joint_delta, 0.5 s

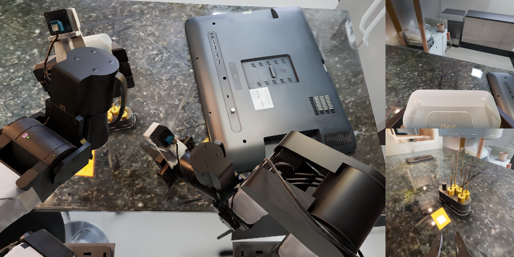R joints 47 102 13 71 -8 -3, 238 57 76, 55 78 -30, 82 -58 1, 18. L joints -33 60 48 -16 -41 -24, 327 148 271, 91 19 -36, 23 -97 5, 89. Camera 3 -6 716, 39 -5 -92, -1 -100 5

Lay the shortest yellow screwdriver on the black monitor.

R631610635526851582501 L785459503502757653459
